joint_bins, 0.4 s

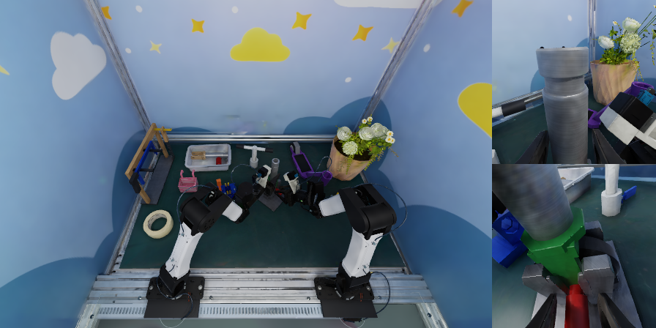R joints 13 109 39 40 -38 -3, 389 -106 59, 53 75 -39, 72 -64 -25, 38. L joints -42 126 57 77 1 0, 413 -71 164, 72 -68 15, -68 -73 -1, 44. Camera -142 54 870, 65 0 -76, 0 -100 0

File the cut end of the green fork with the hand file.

129 128 129 127 129 129 104 128 127 128 127 128 128 122
